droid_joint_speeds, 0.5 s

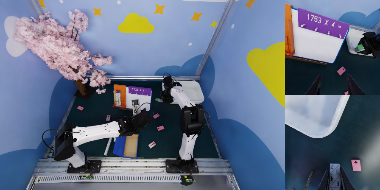R joints 10 112 97 -58 -1 81, 436 -229 126, 29 7 -95, -90 -31 -30, 16. L joints -67 96 75 -19 -48 -51, 285 -53 225, 89 -18 -43, -6 -96 28, 42. Camera -135 -51 894, 63 -1 -78, 0 -100 1

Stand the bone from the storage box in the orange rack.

[0.03, -0.03, -0.04, -0.05, -0.02, 0.10, 1.00, -0.11, 0.58, 0.39, 0.47, -0.34, -0.20, 0.56]
